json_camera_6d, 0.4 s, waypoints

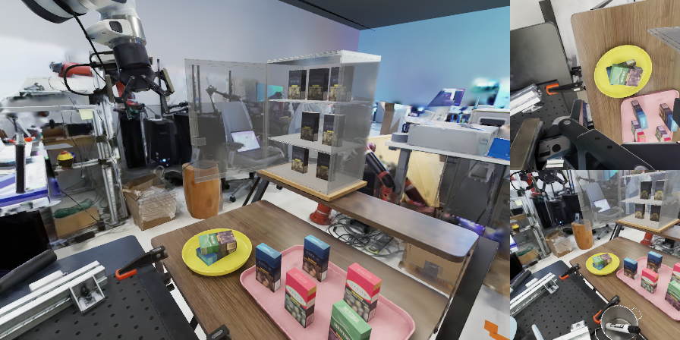R -270 -139 615, 22 96 19, 86 -28 42, 86. Camera 427, 0 -95 -32
{"arm": {"position": [-0.270, -0.139, 0.615], "rotation": [-0.460, -0.071, 0.885, 0.860, -0.284, 0.424], "gripper": 0.086}}

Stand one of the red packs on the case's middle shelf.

{"arm": {"position": [-0.170, -0.085, 0.532], "rotation": [-0.290, -0.531, 0.796, 0.952, -0.242, 0.185], "gripper": 0.086}}
